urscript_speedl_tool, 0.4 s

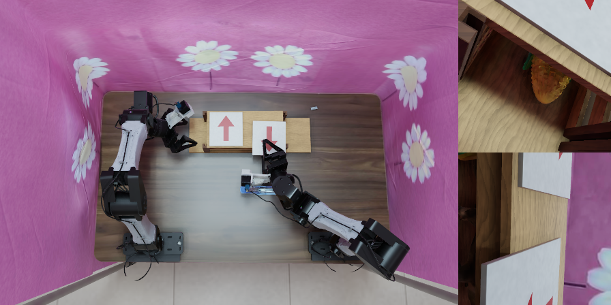R 117 1188 213, -35 34 87, -4 -93 36, 95. L -133 1220 278, 75 67 2, 38 -40 -83, 94. Camera 1314, 0 99 17, 100 0 0

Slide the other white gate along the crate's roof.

speedl(in_tool([0.001, -0.002, 0.001, 0.00, -0.01, 0.00]), a=5) # right
rq_move(1) # right
speedl(in_tool([0.032, 0.020, 0.011, 0.03, -0.06, -0.68]), a=5) # left
rq_move(0) # left
